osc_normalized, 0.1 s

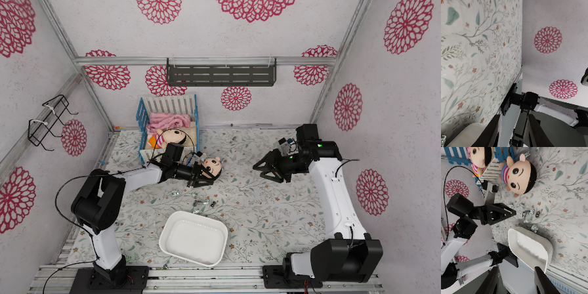R 273 -193 281, 25 71 -65, -19 -63 -76, 40. L 316 -21 148, -13 -94 -32, 0 -33 95, 29. Camera -129 -67 889, 64 1 -77, 0 -100 -2

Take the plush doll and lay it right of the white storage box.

[0.000, 0.000, 0.000, 0.000, 0.000, 0.000, 0.15, 0.004, 0.032, -0.014, 0.035, 0.016, 0.103, 0.35]
